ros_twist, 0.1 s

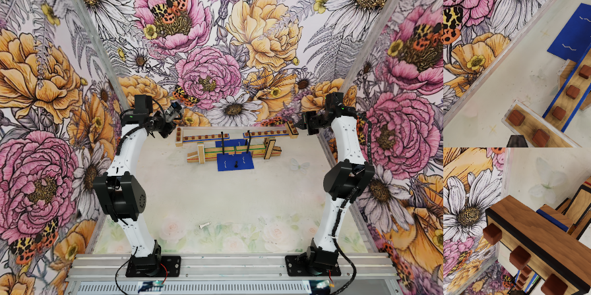R 532 -305 241, 53 47 -70, -72 -17 -67, 0. L 503 255 270, 65 -40 -65, -70 -65 -29, 0. Camera -124 54 866, 64 -1 -77, -1 -100 1

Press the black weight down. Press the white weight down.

right_twist: {linear: {x: 0.000, y: -0.001, z: -0.003}, angular: {x: -0.01, y: -0.03, z: -0.02}}
right_gripper: {position: 0.000}
left_twist: {linear: {x: 0.001, y: 0.003, z: 0.000}, angular: {x: 0.03, y: -0.04, z: 0.00}}
left_gripper: {position: 0.000}
